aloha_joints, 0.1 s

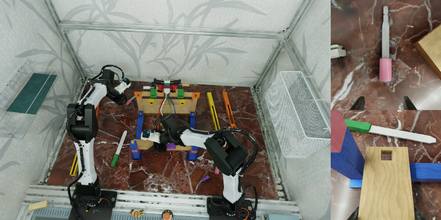R joints 44 111 64 -5 -33 -38, 260 78 50, -3 75 -66, 100 4 0, 54. L joints 1 128 108 -46 15 32, 526 264 70, 37 -25 -90, -56 -83 0, 43. Camera -155 -23 967, 57 3 -82, 6 -100 0
[0.014, 2.229, 1.886, -0.806, 0.261, 0.558, 0.47, 0.767, 1.945, 1.109, -0.095, -0.583, -0.658, 0.59]

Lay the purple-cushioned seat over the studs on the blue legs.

[0.014, 2.229, 1.886, -0.806, 0.261, 0.558, 0.47, 0.759, 1.929, 1.082, -0.105, -0.591, -0.659, 0.14]
